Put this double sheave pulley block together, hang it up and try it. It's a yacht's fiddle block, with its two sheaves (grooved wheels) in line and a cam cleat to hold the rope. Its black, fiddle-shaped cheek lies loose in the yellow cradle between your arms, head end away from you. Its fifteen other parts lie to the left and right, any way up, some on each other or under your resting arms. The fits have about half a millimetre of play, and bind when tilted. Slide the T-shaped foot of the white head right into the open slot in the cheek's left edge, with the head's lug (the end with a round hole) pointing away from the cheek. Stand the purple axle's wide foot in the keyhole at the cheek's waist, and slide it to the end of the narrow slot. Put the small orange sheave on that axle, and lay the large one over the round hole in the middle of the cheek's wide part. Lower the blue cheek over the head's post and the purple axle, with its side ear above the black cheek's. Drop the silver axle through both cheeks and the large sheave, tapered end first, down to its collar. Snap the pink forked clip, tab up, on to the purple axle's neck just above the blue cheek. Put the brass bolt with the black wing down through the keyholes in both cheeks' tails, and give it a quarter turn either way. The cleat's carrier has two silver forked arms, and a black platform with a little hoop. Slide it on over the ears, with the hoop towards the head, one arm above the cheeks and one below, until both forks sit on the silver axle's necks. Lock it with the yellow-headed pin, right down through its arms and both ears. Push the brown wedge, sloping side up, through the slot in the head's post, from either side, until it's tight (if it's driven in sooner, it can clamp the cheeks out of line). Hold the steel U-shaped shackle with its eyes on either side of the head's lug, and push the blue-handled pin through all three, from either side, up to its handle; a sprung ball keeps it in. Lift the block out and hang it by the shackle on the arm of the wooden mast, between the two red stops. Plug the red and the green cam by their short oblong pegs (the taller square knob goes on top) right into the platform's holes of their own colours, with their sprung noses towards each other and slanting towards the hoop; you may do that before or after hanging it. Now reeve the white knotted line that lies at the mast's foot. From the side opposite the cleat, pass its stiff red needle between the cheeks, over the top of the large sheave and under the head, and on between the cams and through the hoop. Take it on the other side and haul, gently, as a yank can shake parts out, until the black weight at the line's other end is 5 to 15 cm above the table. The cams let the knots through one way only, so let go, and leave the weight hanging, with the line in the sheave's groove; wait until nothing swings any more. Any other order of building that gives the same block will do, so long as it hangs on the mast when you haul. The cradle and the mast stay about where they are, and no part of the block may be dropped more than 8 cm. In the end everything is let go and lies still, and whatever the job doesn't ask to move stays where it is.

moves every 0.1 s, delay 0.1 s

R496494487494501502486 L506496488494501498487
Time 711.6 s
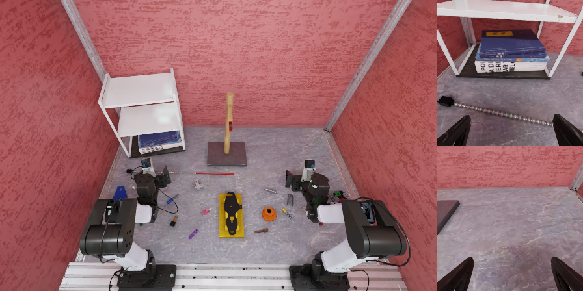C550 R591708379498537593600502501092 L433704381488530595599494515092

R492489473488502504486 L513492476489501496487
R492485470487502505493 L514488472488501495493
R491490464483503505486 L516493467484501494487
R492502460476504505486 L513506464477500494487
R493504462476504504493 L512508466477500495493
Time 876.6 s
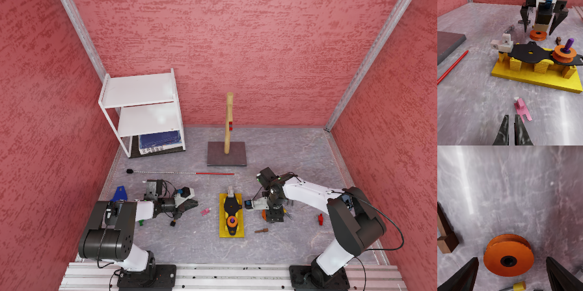C550 R556726339499600502499498600080 L481715344588541522524501403007

R502509495
R502509495497500499500
R502509494497500499500
R502508495
R501505496
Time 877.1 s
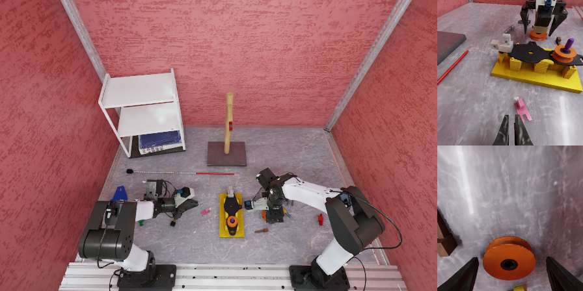C550 R557728338500600501499499600080 L481715344588541522524501403007

hold
hold
hold
R500500499500500500470
R500500499500500500470
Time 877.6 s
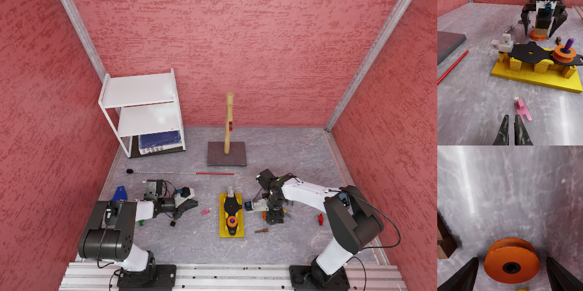C550 R557729338500600500499500600066 L481715344588541522524501403007

R499500500500500500483
R499499500500500500491
R499499500500500500491
R500499500500500500491
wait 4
R499485500
R498471499500499500490
R488459501500492500490
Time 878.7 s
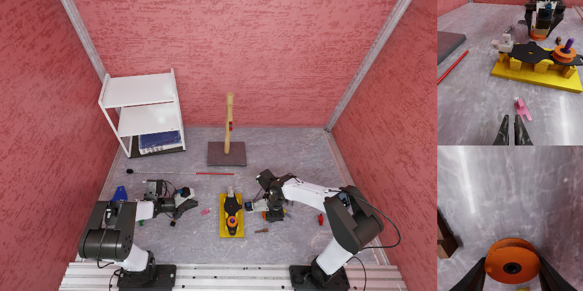C550 R557728337501600499500501600059 L481715344588541522524501403007

R477451504501486501490
R467459502501479501490
R464469497500475500490
R464478495498473499490
R463482497497473498490
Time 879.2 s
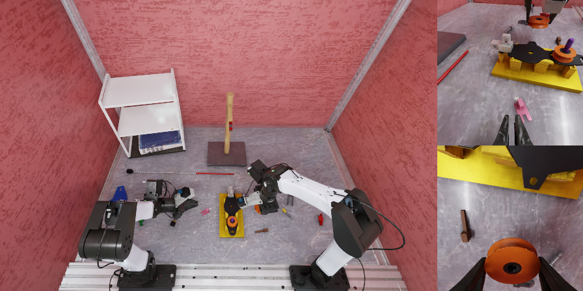C550 R544713340498600503478497598059 L481715344588541522524501403007

R474487499498479499490
R473486499499479499490
R471484498499478499490
R472486500499480499490
R469485500499479499490
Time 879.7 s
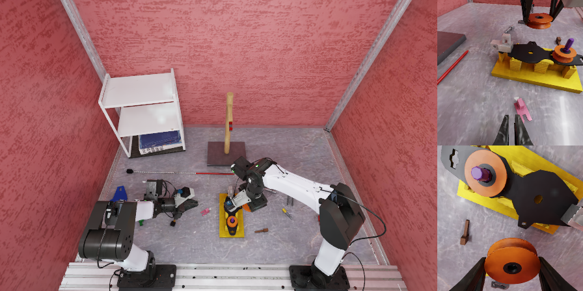C550 R530708341497600502454497589059 L481715344588541522524501403007

R470485499499479498490
R476487499499483499490
R477490497499483499490
R481493497499484498490
R484495499499487498490
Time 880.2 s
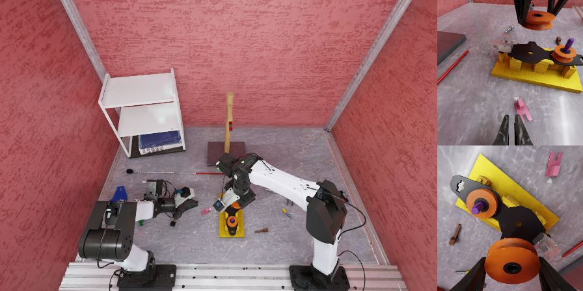C550 R520704342497600501438497579059 L481715344588541522524501403007

R488505498499489499490
R495511497499492499490
R496514498499494499490
R496513498500495499490
R496514498500496499490
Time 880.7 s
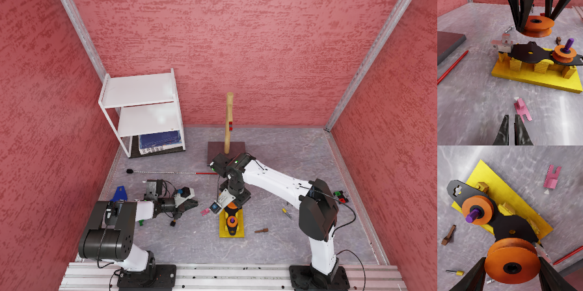C550 R517706342498600500433498574059 L481715344588541522524501403007

R497513499500496500490
R498513500500496500490
R497513500500497500490
R497513500500497500490
R497513500
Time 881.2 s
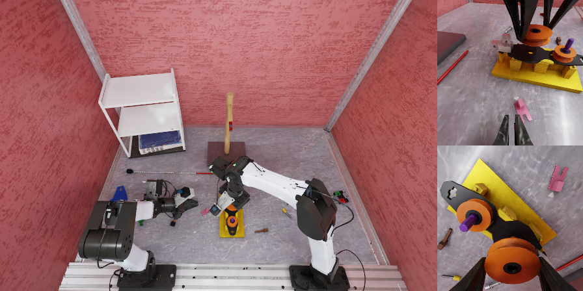C550 R517710342498600500432499573059 L481715344588541522524501403007

R498511500
R498508500
R498506500
R498505500
R498504499
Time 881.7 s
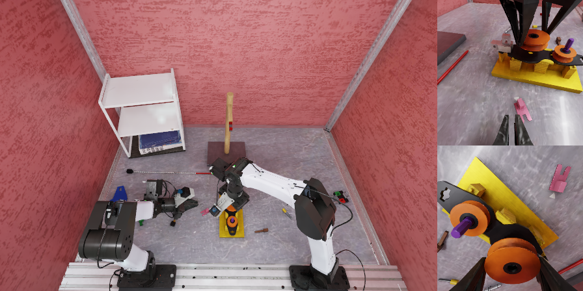C550 R517711342498600500432498573059 L481715344588541522524501403007

R499504499
R499503499
hold
hold
hold
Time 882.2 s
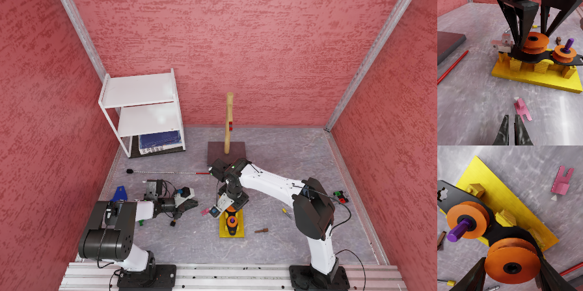C550 R516712342498600500430499572059 L481715344588541522524501403007

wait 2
R500503500
R500506500
R501506500
R500507500
R499507500
R499505501
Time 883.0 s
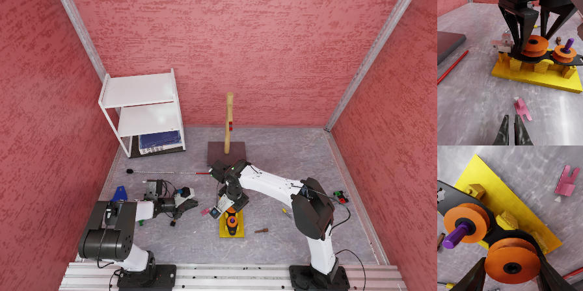C550 R517715342499600500430499572059 L481715344588541522524501403007

R499505501
R499504501
R500504500
R500504500
R500503500
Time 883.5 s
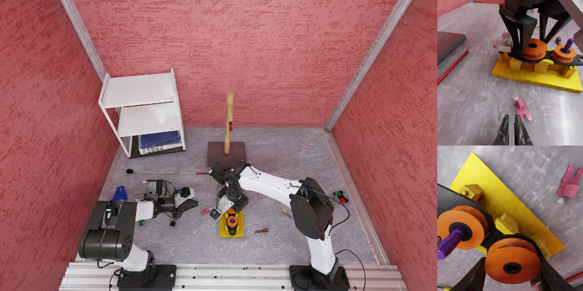C550 R517716342499600500430499571059 L481715344588541522524501403007

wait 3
R500499502
R500497503
R500497503
R500497503
R500497503
R500497503
R500497503
R499497502
R499497502
R499497501
R500498501
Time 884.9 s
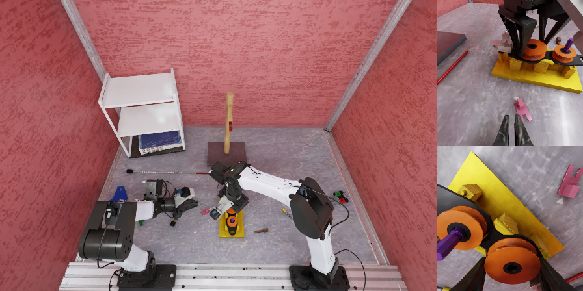C550 R516716342498600500430499571059 L481715344588541522524501403007

hold
hold
hold
hold
hold
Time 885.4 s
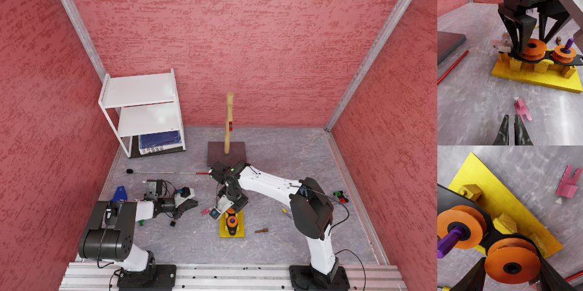C550 R516716342498600500430499571059 L481715344588541522524501403007

hold
R500499500
R500498500
R500500500
R500501500
R500503500
R501504500
R501504500
R501504500
R501504500
R501504500
R501504500
R501504500
R501503500
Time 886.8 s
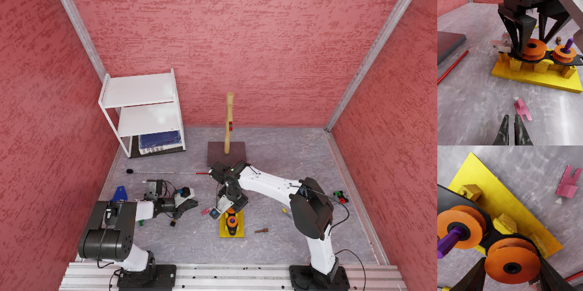C550 R516716342498600500430499571059 L481715344588541522524501403007

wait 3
R500500500
R500499500
R500499500500500500514
R500499500500500500508
R500499500500500500505
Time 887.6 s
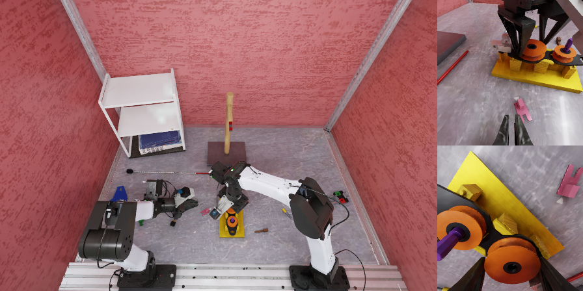C550 R516717342498600500430499571069 L481715344588541522524501403007

hold
hold
hold
hold
R500494499 L489501500496494503519
R500488499 L477502499492487506519
